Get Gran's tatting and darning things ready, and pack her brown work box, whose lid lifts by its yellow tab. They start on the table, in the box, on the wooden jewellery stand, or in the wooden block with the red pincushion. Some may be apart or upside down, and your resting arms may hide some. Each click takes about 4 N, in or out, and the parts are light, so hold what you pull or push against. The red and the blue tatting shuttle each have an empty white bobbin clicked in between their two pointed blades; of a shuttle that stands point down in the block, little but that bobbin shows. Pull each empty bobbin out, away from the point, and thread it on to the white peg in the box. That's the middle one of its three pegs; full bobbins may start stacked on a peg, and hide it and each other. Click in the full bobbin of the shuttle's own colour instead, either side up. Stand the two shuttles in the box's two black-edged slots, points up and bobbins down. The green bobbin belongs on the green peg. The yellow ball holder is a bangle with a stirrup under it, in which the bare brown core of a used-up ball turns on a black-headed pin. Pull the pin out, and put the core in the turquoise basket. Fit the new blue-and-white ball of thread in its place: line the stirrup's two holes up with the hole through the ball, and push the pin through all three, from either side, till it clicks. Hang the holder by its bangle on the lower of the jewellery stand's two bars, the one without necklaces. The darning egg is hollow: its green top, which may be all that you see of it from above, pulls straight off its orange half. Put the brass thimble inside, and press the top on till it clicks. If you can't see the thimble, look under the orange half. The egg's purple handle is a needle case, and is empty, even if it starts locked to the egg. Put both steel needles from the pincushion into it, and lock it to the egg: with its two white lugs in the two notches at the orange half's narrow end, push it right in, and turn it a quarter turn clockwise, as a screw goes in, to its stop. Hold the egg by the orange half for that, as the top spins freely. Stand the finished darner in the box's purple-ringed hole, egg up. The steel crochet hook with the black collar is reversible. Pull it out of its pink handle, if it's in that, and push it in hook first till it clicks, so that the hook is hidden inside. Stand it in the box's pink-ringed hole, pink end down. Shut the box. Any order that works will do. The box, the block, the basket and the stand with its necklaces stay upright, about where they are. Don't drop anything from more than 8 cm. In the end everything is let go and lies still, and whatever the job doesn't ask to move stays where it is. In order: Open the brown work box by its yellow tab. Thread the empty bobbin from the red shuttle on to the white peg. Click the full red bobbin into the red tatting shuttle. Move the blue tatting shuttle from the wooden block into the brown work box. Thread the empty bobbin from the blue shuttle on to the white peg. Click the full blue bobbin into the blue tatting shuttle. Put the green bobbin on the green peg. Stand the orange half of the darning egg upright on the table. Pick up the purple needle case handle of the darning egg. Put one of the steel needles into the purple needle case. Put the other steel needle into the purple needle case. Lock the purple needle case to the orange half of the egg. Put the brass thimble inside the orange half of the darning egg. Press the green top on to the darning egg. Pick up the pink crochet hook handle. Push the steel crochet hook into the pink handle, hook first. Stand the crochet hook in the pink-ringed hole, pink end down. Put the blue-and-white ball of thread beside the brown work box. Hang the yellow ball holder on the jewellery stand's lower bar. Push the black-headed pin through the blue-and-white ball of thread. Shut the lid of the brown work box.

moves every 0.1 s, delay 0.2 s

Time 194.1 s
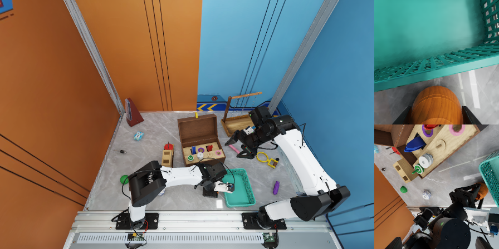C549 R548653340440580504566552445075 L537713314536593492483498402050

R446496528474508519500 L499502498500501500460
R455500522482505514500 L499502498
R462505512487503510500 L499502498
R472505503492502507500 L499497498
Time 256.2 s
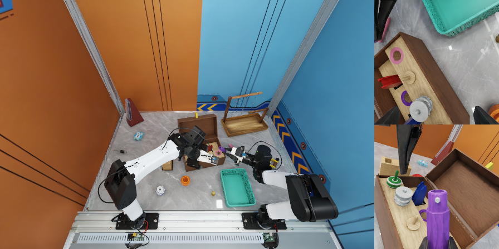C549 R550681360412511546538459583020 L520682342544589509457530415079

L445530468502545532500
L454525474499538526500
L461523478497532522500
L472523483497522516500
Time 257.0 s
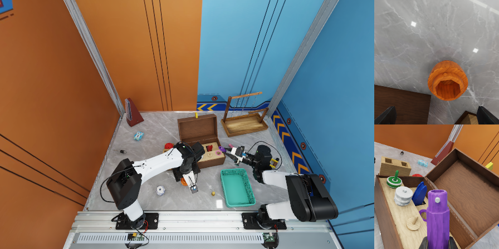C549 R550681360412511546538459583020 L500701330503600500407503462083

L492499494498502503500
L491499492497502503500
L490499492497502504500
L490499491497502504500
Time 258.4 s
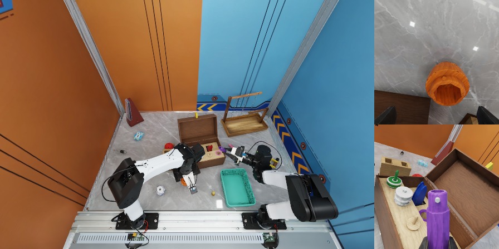C549 R550681360412511546538459583020 L500703331502600501407502464083

L492498492497501503500
L492498492497501503500
L492498492497501503500
L492498492497501503500
L493498493497501503500
L495498495
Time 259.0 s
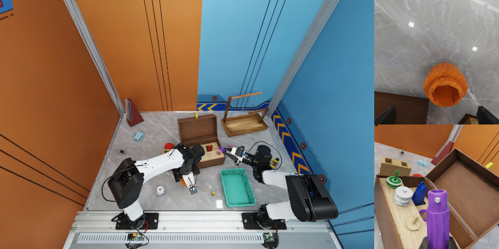C549 R550681360412511546538459583020 L500703330501600500406501465083

L497498497
L499498498
L500498499
L500498499
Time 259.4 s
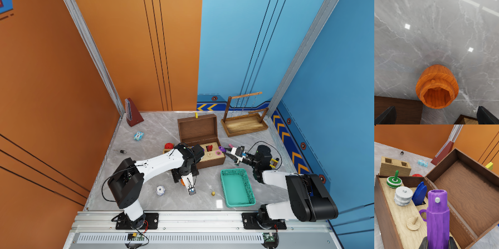C549 R550681360412511546538459583020 L498703329499600498406498465083

L501506499
L501514498
L501521497
L503524498
L506524500
L507524502
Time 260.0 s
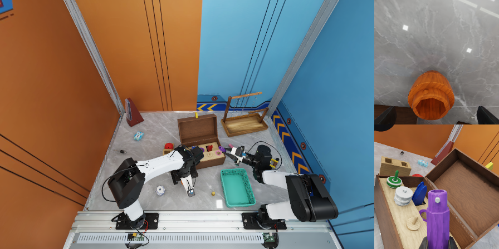C549 R550681360412511546538459583020 L497707327497600497406497466083

L507517503501499497500
L507509504501499497500
L506504504501499497460
L505503502501499498460
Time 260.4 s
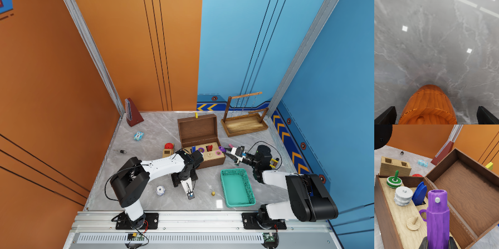C549 R550681360412511546538459583020 L497713327497600497406497466083

L504503501500499499460
L503503501500499499463
L503503501500499499463
L503503501500499499463
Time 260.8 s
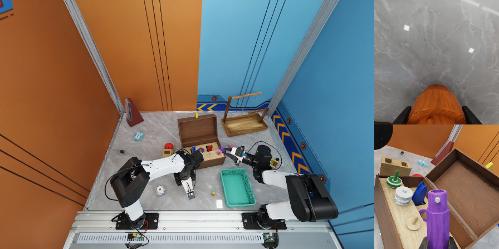C549 R550681360412511546538459583020 L497713327498600498406498466051

L503503501
L503503501
L503503501
L503503501
L503503501
L503503501
L502502500
L502502500
L502502500
L502498500
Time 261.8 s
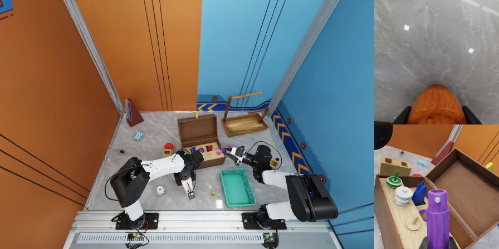C549 R550681360412511546538459583020 L497713327498600498406498466051

L502494500
L502483501500498499490
L503472502500496498490
L506466505500485497490
L507464506501474495490
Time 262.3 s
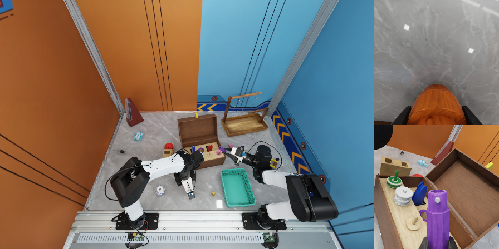C549 R550681360412511546538459583020 L498712327499600498406498465051

L509463507500461493490
L511462507499452492490
L514457509499445489490
L516455511498440488490
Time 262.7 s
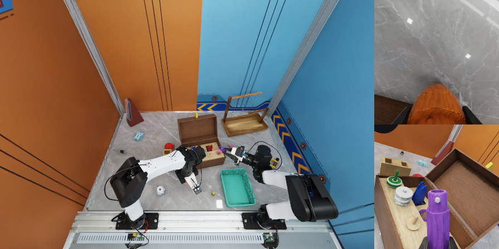C549 R550681360412511546538459583020 L501706330502600499417502444051

L515455510496437487490
L515454511495436486490
L514455511493435485490
L514455512492435485490
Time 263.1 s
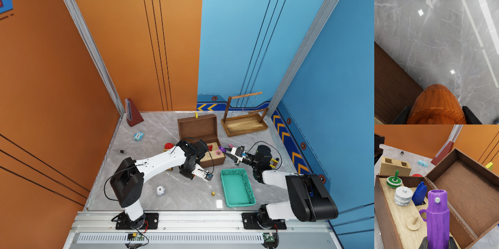C549 R550681360412511546538459583020 L508696334512599502459507409051

L514455512491435485490
L515455513490436484490
L515458513488436484490
L515460513486436483490
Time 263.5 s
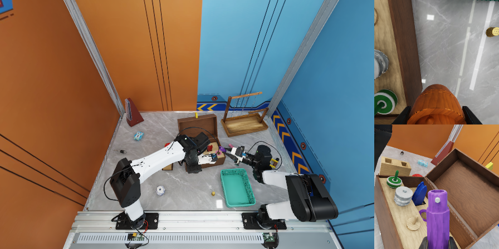C549 R550681360412511546538459583020 L513685337523597506520502402051

L515462514484437483490
L515462514482438483490
L515462515481438482490
L514461515480439482490
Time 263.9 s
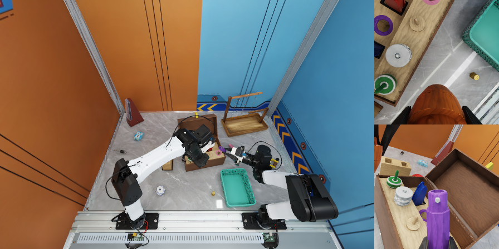C549 R550681360412511546538459583020 L519675341533594511570483431051

L514461514479439481490
L514461514478440481490
L513462514477442481490
L512463514476444481490
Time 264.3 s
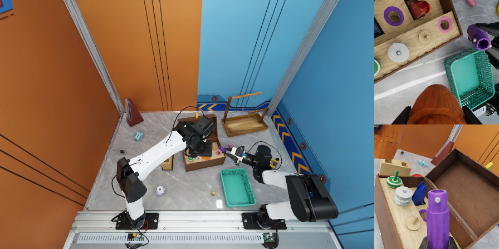C549 R550681360412511546538459583020 L524665345541590515591461485051

L510466513477448482490
L508468512478453483490
L508476509482462486490
L508482507485470489490
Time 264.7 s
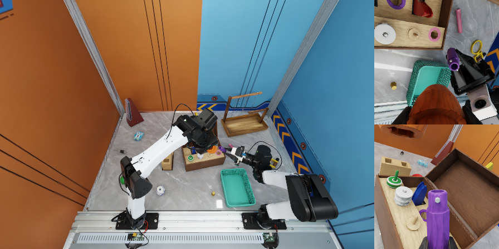C549 R550681360412511546538459583020 L530656348548586519576449540051

L508495506491480493490
L510503507495487495490
L507502507499493497490
L505499507501495497490
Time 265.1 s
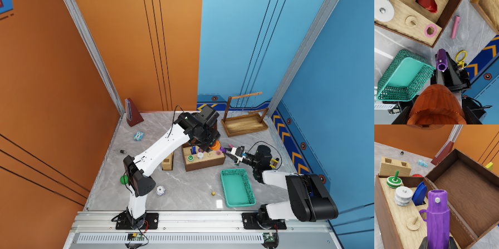C549 R550681360412511546538459583020 L532654350550584520556451566051

L503494506503497498490
L502492505503498498490
L501492504503499498490
L501492504504499498490
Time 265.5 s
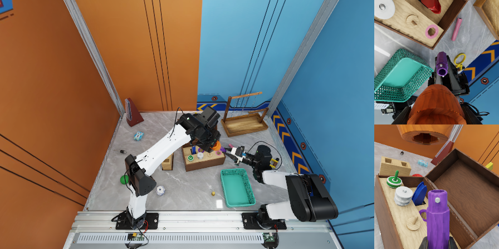C549 R550681360412511546538459583020 L534656351550584520553453570051

L501492505504499498490
L500492505504499498490
L500491504504500498490
L500492504503500498490
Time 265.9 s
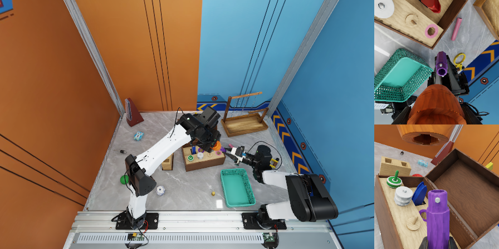C549 R550681360412511546538459583020 L534656351550584520552452571051

L499492504503499499490
L499491504503499499490
L499491504504499499490
L499491504504499499490
L499491504504499499490
L499491504503500498490
L500491503503500498490
L500491503503500498490
L499491504504499499490
L499491504504499499490
L499491504504499499490
L499491504503499498490
L500491503503500498490
L500491503503500498490
L499491504504499499490
L500498509505502499490
L501506513507505499490
L503511514508506499490
L505511514509507499490
L508502513509506497490
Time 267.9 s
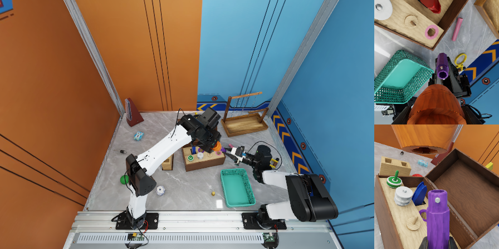C549 R550681360412511546538459583020 L534660351550585519555453569051

L510498512509505496490
L508495509507503496490
L505494507506502497490
L503492506505501498490
